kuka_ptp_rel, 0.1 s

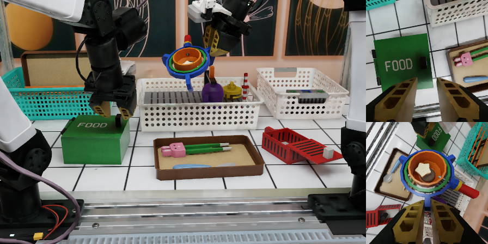R joints 34 98 101 -73 -20 -85, 288 -51 233, 9 45 -89, 84 45 31, 9. L joints -41 69 49 -49 -12 -27, 217 163 111, 39 -6 -92, -20 -98 -2, 31. Camera -572 51 403, 93 -4 -37, -4 -100 0

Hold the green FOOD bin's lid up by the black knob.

R: PTP_REL {A1 0.02, A2 -0.04, A3 -0.29, A4 0.19, A5 -0.02, A6 0.02}
R: GRIP(0.0)
L: PTP_REL {A1 -0.02, A2 0.10, A3 0.16, A4 -0.15, A5 0.11, A6 0.15}
L: GRIP(32.3)
